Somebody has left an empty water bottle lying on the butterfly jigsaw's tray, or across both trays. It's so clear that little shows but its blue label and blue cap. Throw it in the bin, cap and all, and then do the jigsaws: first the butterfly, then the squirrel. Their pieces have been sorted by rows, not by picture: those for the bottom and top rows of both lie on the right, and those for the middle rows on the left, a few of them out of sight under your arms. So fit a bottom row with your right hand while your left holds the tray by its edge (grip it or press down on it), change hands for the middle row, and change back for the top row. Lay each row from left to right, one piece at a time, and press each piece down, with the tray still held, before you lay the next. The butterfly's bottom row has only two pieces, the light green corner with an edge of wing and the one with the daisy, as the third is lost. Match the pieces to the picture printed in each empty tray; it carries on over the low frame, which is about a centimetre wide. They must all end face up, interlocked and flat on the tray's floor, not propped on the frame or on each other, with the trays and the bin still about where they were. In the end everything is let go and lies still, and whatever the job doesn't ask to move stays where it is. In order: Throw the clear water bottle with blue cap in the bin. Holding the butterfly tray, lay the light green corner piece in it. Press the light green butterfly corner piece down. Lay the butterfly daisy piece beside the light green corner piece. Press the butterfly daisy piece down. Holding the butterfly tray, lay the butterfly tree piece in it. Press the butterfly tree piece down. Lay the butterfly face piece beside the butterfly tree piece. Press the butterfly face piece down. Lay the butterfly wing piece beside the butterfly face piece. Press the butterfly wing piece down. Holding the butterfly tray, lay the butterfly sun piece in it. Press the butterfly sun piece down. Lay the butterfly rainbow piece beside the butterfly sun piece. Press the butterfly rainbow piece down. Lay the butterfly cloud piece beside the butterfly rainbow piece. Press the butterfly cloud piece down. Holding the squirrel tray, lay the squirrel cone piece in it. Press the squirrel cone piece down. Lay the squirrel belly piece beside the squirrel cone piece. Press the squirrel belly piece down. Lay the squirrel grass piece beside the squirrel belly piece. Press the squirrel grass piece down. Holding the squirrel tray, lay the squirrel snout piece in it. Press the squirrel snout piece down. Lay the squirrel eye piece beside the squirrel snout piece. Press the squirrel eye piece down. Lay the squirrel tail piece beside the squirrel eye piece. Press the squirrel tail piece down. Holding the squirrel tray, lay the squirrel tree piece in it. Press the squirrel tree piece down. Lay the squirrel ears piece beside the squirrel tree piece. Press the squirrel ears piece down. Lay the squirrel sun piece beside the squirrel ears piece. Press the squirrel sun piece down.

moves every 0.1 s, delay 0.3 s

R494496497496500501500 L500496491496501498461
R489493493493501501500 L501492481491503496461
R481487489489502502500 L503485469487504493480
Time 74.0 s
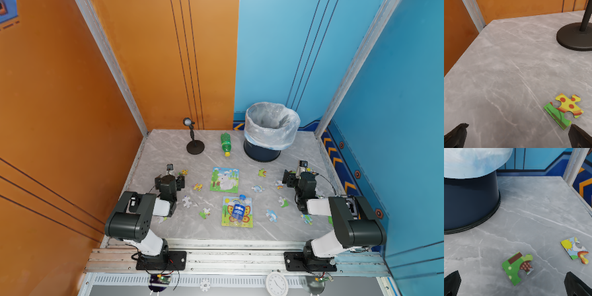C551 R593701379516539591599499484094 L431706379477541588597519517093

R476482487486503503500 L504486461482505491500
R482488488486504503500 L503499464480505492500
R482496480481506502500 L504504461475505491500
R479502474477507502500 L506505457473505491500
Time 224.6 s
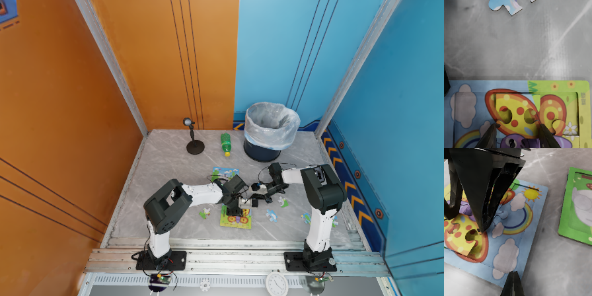C551 R535718349419556482479500598000 L524719334548588492488498401038

R508513497499500492500
R508513496499500492500
R508513496499500492500
R508513497499500492500
R508513496499500492500
R508513496499500492500 L500500500500500500514
R508513497499500492500 L500500500500500500507
R508513496499500492500
R508513496499500492500
R508513496499500492500
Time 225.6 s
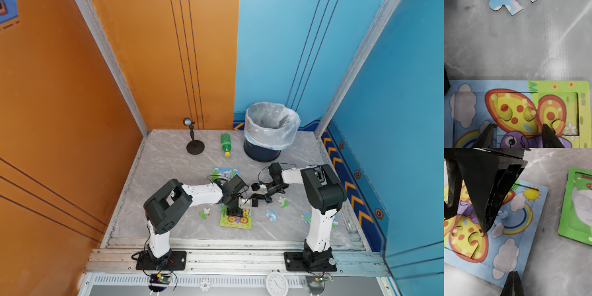C551 R535718349419556482479500598000 L524719334548588492488498401049

R508513496499500492500
R508513497499500492500
R508513496499500492500 L500495500501500504500
R508513496499500492500 L500490500501500507500
R508513496499500492500 L501487501502500513500
R508513496499500492500 L502486503504500519500
R508513496499500492500 L499491501505499523500
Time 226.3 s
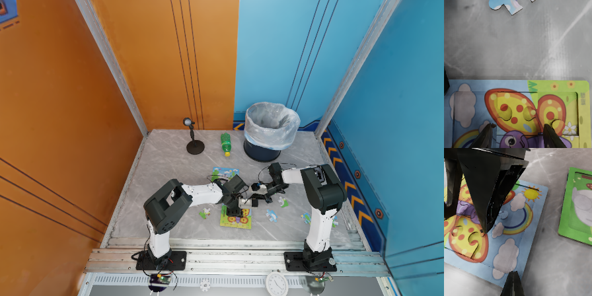C551 R535718349419556482479500598000 L524719334547588492488497401046

R508513497499500492500 L493498499504499527500
R508513496499500492500 L486506499503498522495
R508513497499500492500 L484510502502498516495
R508513497499500492500 L483509502502498511494
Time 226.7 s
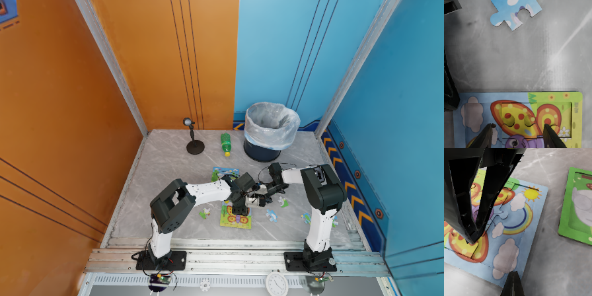C551 R535718349419556482479500598000 L529715333533594494486498401046

R508513496499500492500 L488507504502498507494
R508513496499500492500 L491506504503498505494
R508513497499500492500 L492507503502499505494
R508513496499500492500 L493507503502499504494
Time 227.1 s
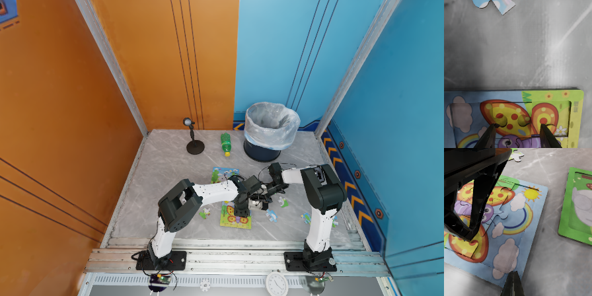C551 R535718349419556482479500598000 L527718332524597494486497401037

R508513496499500492500 L494507504503499504494
R508513496499500492500 L494505504503499503494
R508513497499500492500 L494505504503499503494
R508513496499500492500 L494505504502499504494
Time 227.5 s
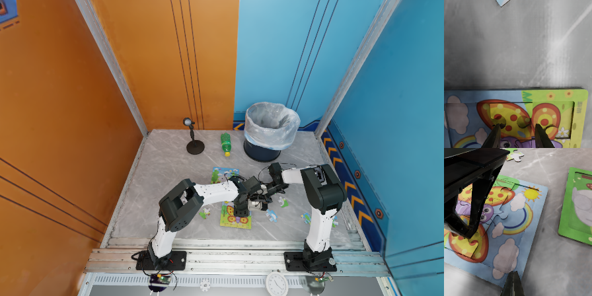C551 R535718349419556482479500598000 L526720332523597494487497401029

R508513496499500492500 L494505503502499504494
R508513496499500492500 L495507503502499505494
R508513497499500492500 L495509502501499506494
R508513497499500492500 L495510502500499506494
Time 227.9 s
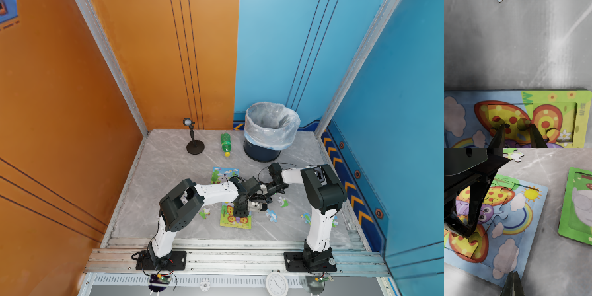C551 R535718349419556482479500598000 L526720332523597494487497401020

R508513496499500492500 L493512501499499507494
R508513496499500492500 L491514500499500507495
R508513496499500492500 L491514499499500507495
R508513496499500492500 L490514498499500507495
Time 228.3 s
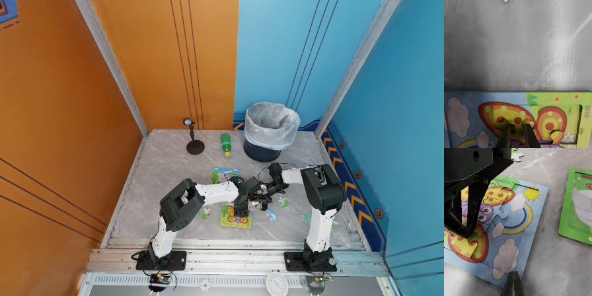C551 R535718349419556482479500598000 L527721333522597495488498401011

R508513496499500492500 L490514497499500507495
R508513496499500492500 L489514497498500507500
R508513497499500492500 L488514497498500507500
R508513497499500492500 L489513497498500507500
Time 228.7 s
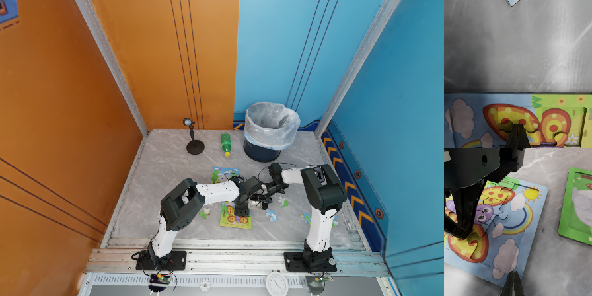C551 R535718349419556482479500598000 L527721334523597496488498401000

R508513496499500492500 L489513496498500507507
R508513496499500492500 L489513496498500507500
R508513497499500492500 L489513497499500507500
R508513496499500492500 L489513497499500507500
R508513496499500492500 L489513496499500507500
R508513497499500492500 L489513496499500507500
R508513496499500492500 L489513497499500507500
R508513496499500492500 L489513497499500507500
R508513497499500492500 L489513496499500507500
R508513496499500492500 L494502499500500503500
R508513496499500492500 L500491502502500499500
R508513496499500492500 L505480504503500496500
R508513497499500492500 L510469507505500492500
R508513497499500492500 L512465508506500491500
R508513496499500492500 L512462508506500491500
R504498498502500497500 L507457505505499488500
R501483500505500501500 L500454502504498486500
R501483500505500501500 L499459501504498487500
R501475501505500500500 L491458497503497484500
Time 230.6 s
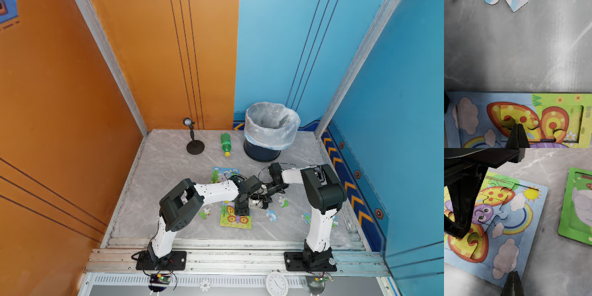C551 R535718349419556482479500598000 L528718334525597497488500401000

R499466504505500501500 L483459495501495481500
R498466505505500502500 L473466489500494476500
R497469506505500504500 L473469489501494472500
R496474508505500505500 L476476488502494469500
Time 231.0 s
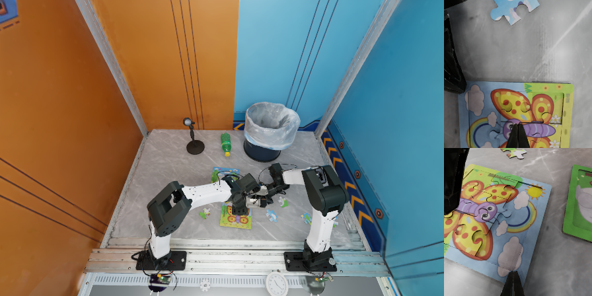C551 R536718347421558483479500598000 L523710331535594497491500400000

R495476509505500505500 L479480490503495468500
R495476509505500505500 L482486491504495468500
R495476510505500505500 L484489493505496467500
R495478509505500505500 L495486498506498473500
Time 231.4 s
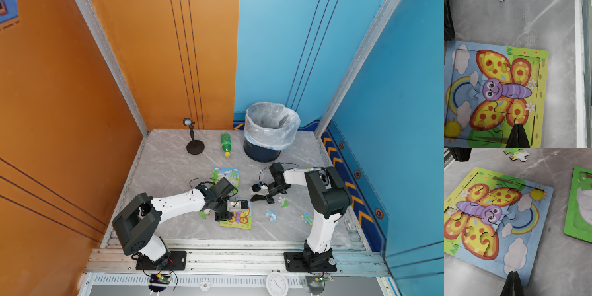C551 R536716346421559482479501598000 L508709325553585497500497400000

R501481508504503502540 L498488501507499475500
R508486506502505499540 L501490503509500476500
R518489509501510494537 L501490504508500480500
R527493512499515489515 L506484506508501485500
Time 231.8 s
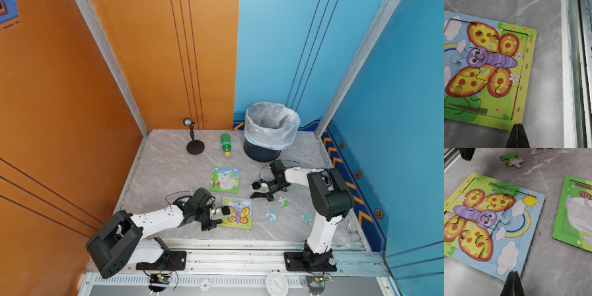C551 R536711349420559486479495598017 L499713320569572499505494400000

R536497515498519484508 L514475512509502488500
R541501515497521481500 L512477511508501490500
R544505515496523480500 L509481509507501493500
R545507516495524479500 L508482509506501493500
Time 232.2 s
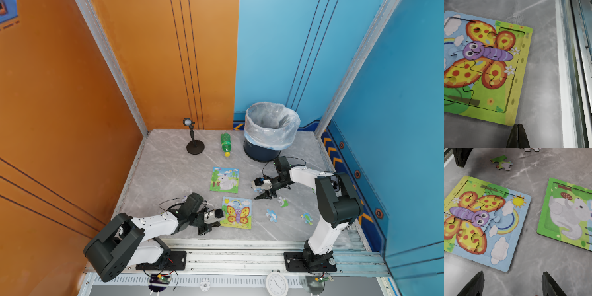C551 R541705353423563496488492599052 L497716319577564501506494400000

R547507517494524480500 L506485507505500495500
R548507519494525480500 L504490506504500497500
R549504523494525481500 L503493504503500498500
R549502524495526482500 L502496503
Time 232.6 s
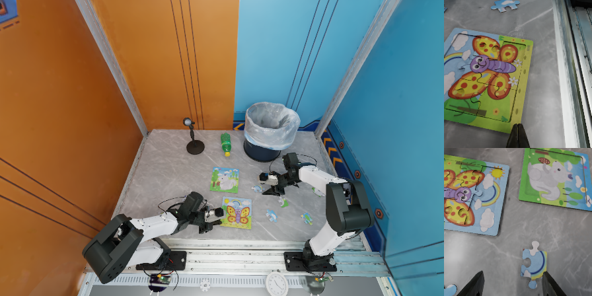C551 R551704356433574508505494600052 L499713320579561502505497400000

R550502524495526483500 L501498502
R551504523494526484500 L501498502
R539505517495520488500
R539507517494520489500
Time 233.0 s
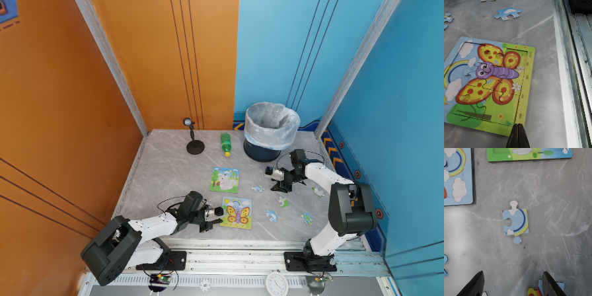C551 R565704363451586518529497596052 L499711321581559504505499400000

R541511517492521489500
R536511516493518491500
R539511517494519491500
R542510517494521492500
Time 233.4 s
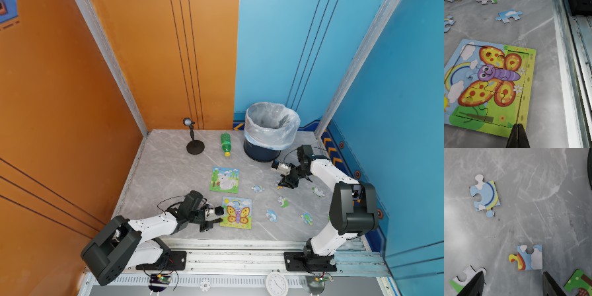C551 R575703368464591522546497588052 L500711321581559504505499400000

R537510516494519493500
R541510518495520493500
R542511518495521494500
R539511516495519495500
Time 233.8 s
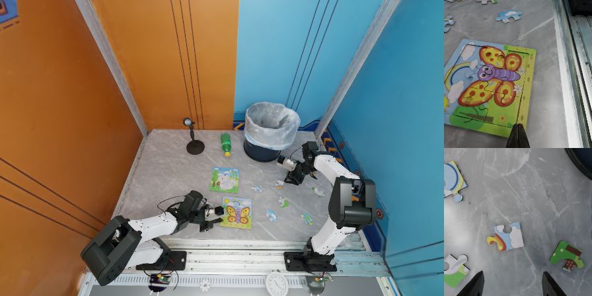C551 R586703373473594523561498579052 L500711321581559504505499400000

R542511518496521496500
R543512518497522497500
R540511517498520497500
R543512518498521498500
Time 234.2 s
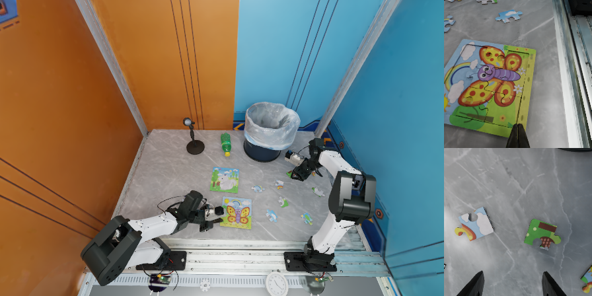C551 R596704377480595524574499568052 L500711321581559504505499400000

R544512520498522498500
R540512519499520498500
R542514518498521498500
R544514518498522498500
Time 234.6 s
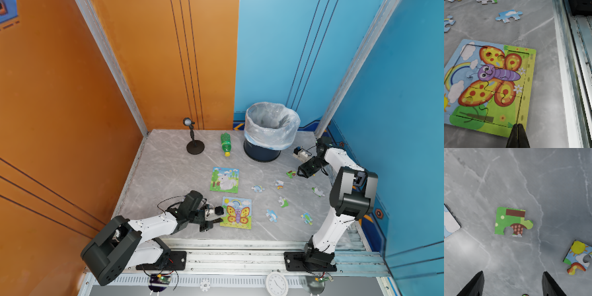C551 R607705382485595526585500552052 L500711321581559504505499400000

R541513518499520498500
R540515515499520498500
R537515514499519498500
R529514512499514498500
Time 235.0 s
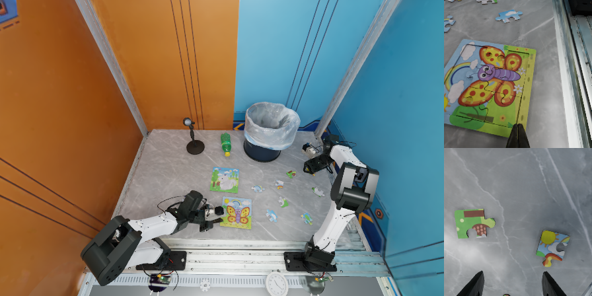C551 R618707388489596527594500535052 L500711321581559504505499400000

R521519508499510498500
R514524504499506498500
R511523504499504497500
R510526503499504497500
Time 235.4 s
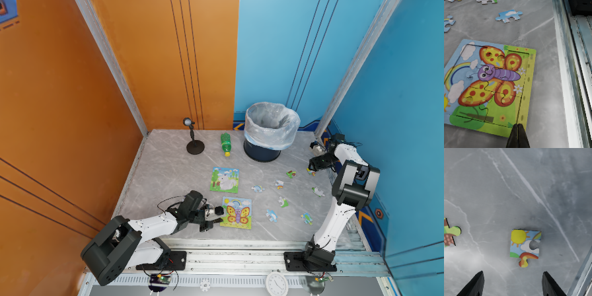C551 R624708390492596527597501523052 L500711321581559504505499400000

R510528501499504498500
R509525501499503498500
R509523502499503498500 L500504499
R510521503500503497500 L500507499
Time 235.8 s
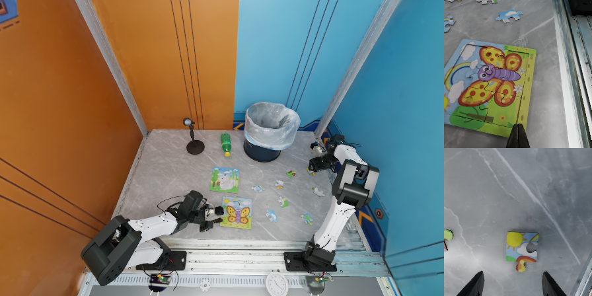C551 R625711390493596527598501522052 L500711321581559504505499400000

R509521502500503497500 L500510499
R509520501499503498500 L500510499
R509518501499503498500 L499510499
R509516502499503498500 L499512498
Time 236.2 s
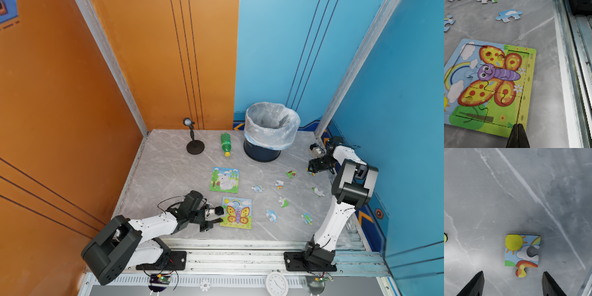C551 R625714390493596527598501522052 L500712321581559504505499400000

R509515502499503498500 L498512497
R509515502499503498500 L498509497
R509515502499503498500 L499505498
R509512501500503498500 L499504498
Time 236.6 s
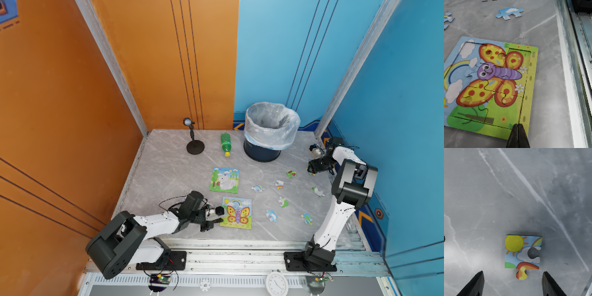C551 R625714390493596527598501522052 L500714321581559504505499400000

R507507501 L498505497
R504502500 L498506497
L498505497
L499504498
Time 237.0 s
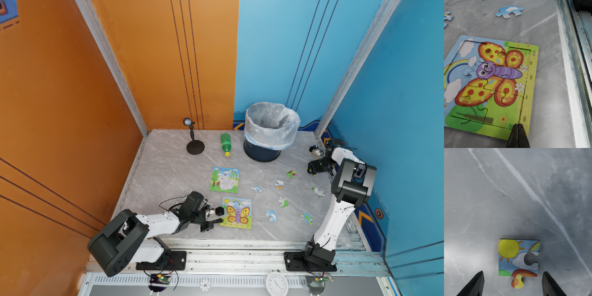C551 R627718391495596527598500520052 L500714322581558504505500400000

hold
hold
hold
hold
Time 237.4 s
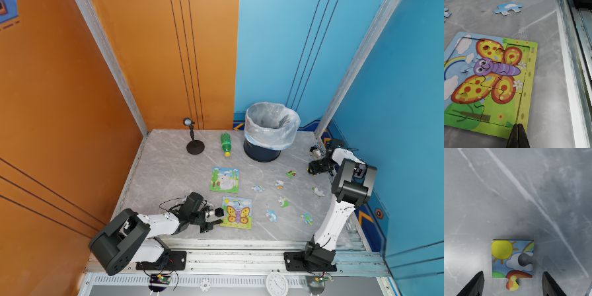C551 R627718391496596527598499519052 L500715321581559504505499400000

L499504499
L499507498
R500502499 L499509499
R500504498499499500500 L500507501
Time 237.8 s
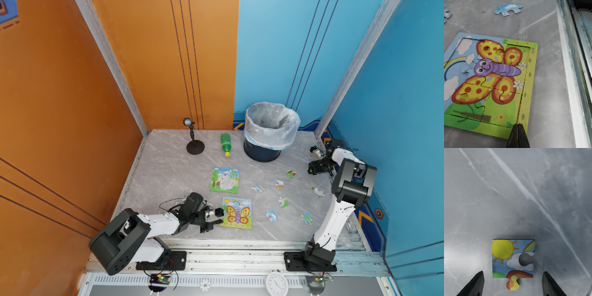C551 R627718391496596527598499519052 L500715321581558504505500400000

R500506499 L501504503
R501505500 L501503503
R501506500 L501502502
R500508500 L501502501
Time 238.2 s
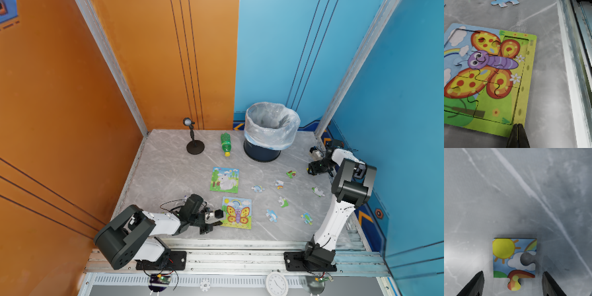C551 R627719390495596526598500519052 L499719320580559503505498400000

R500507500 L501501501
R501507500 L501502502
R501506501 L500501502
R501506501
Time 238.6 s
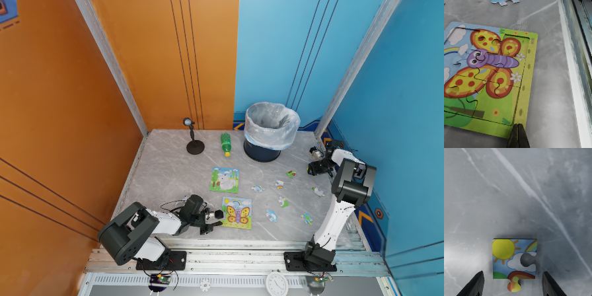C551 R627720390495596527598500519052 L499719320581559504505499400000

R500506500
R500505500
R501504500
R501503500
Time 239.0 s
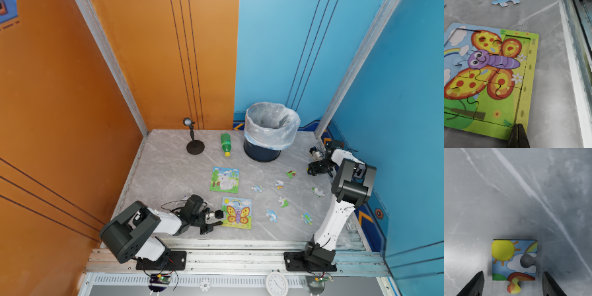C551 R627720390495596527598500519052 L499720321581559504505499400000

hold
hold
R500501500500500500495
R500501500500500500495
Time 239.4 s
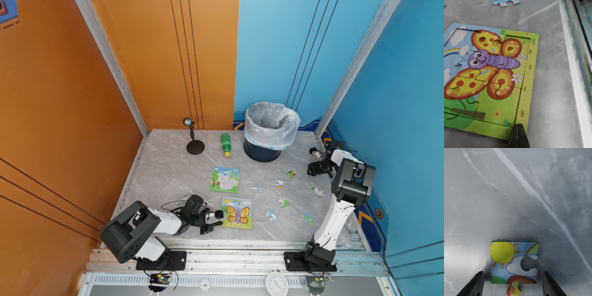C551 R627721390495596526598500519052 L499720321581559504505499400000

R500501500500500500494
R500501500500500500494
R500501500500500500494
R500501499500500500494
R501501499500500500494
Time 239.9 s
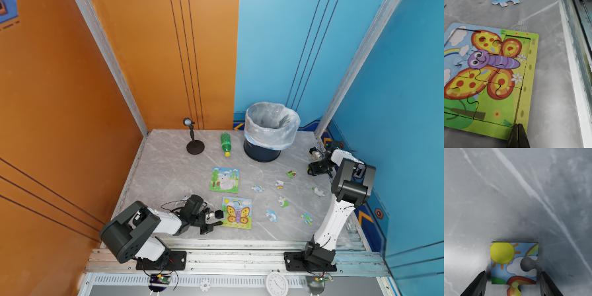C551 R627721390495596527598500519046 L499720321581559504505499400000

R501501499500500500494
hold
hold
R501501498
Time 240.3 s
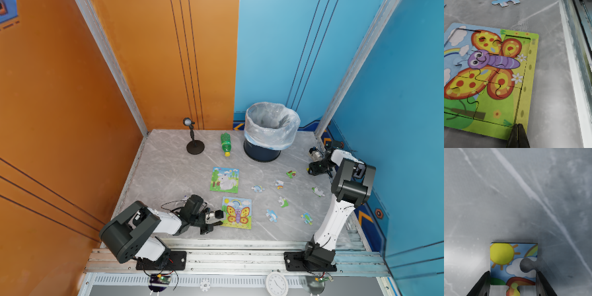C551 R627721391495596527598500519040 L499720321581559504505499400000

R500501499499500499507
R500492499501500499500 L498504498499500502500
R500483499503500498500 L496507497497499503500
R500470498503500498500 L494510495496499504500
R500456499 L492512494495499505500
R492453497 L492512494496499505500
R484451498504501498500 L492512494496499505500
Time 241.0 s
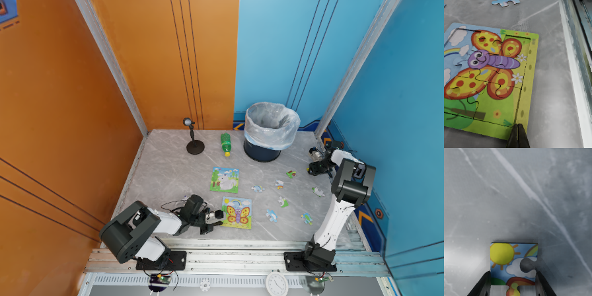C551 R627721390496596527598499519039 L499720321581559504505499400000

R472454495505502499500 L492512494496499505500
R461461490503503500500 L492512494496499505500
R460469489502504501500 L492512494496499505500
R460473489502505501500 L492512494496499505500
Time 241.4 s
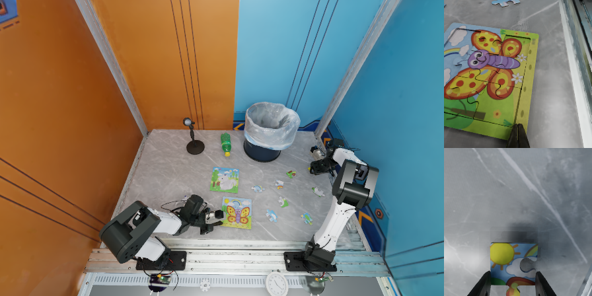C551 R625713388497596527598497519039 L499720321581559504505499400000

R460475488503506501500 L493512494496499505500
R459476487504507500500 L493511494496499505500
R456476489505507500500 L493511494495499505500
R457476492506507500500 L493511494495499505500
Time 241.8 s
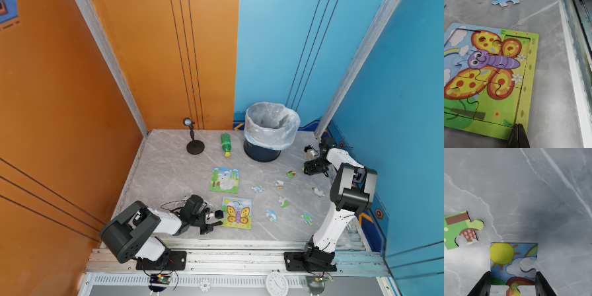C551 R613710383497597524598499518039 L499720321581559504505500400000

R459478492506508501500 L493511494495499505500
R459480492505508501500 L493511494495499505500
R458481491505509501500 L493511494495499505500
R458481491506509501500 L493511494495499505500
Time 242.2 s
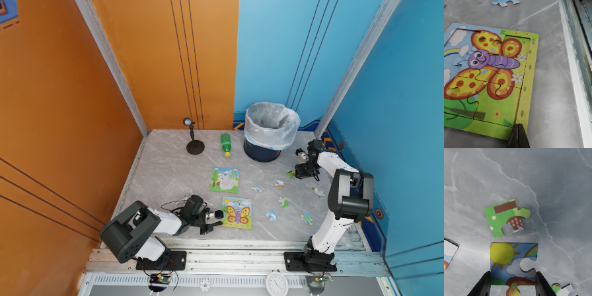C551 R598708377498597523599498516039 L499720321581558504505500400000

R458482490506509501500 L493511494495499505500
R458482490506509501500 L493511494495499505500
R458483491506509502500 L493511495496499505500
R458484490505509502500 L494510495496499505500
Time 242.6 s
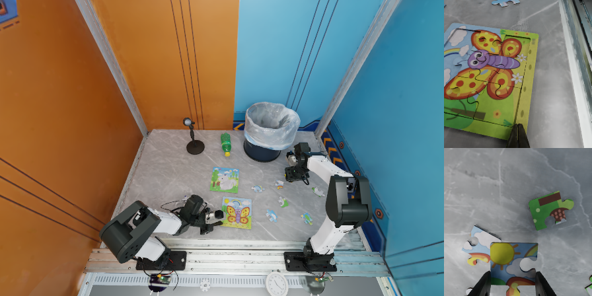C551 R585708372499597523599498512039 L499720321581558504505500400000

R458484490505509502500 L494510495496499505500
R459485489505509502500 L493510495496499505500
R459486487505510502500 L493510495496498505500
R459486486505510502500 L493510495496498505500
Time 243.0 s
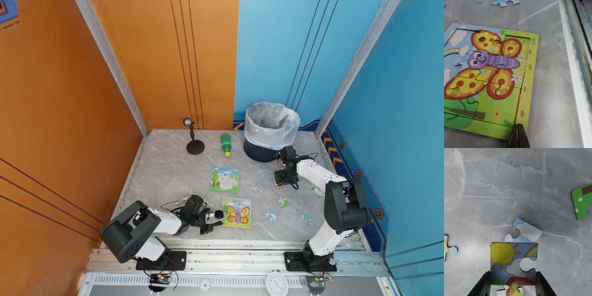C551 R571708368500597523600497509039 L499720321581558504505500400000

R459486487505510503500 L494510495496499505500
R459487487504510503500 L494510495496499504500
R460488486504510503500 L494510495496499504500
R460489487503510502500 L494510495496499505500
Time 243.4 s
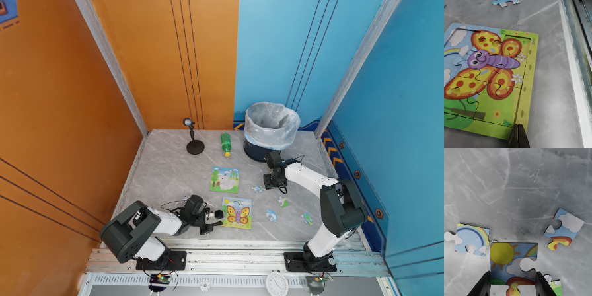C551 R557708363502597524600497506039 L499720321581558504505500400000

R458491488503510502500 L493510495496498505500
R457492489503510502500 L493510495496498505500
R458492489503510502500 L494510495496499505500
R458492489503510502500 L494510495496499504500
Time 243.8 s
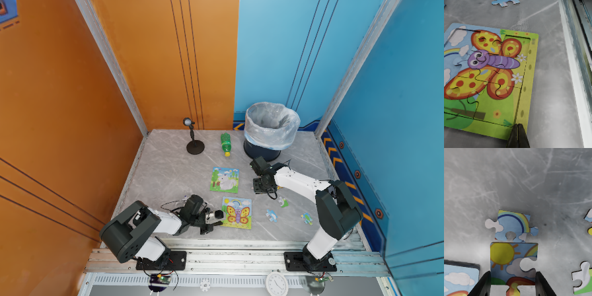C551 R544709357502597524600497502039 L499720321581558504505500400000

R458492489503510502500 L494510495496499504500
R457492488503510502500 L494510495496499505500
R457493487502509502500 L493510495496498505500
R458493487502509502500 L493510495496498505500
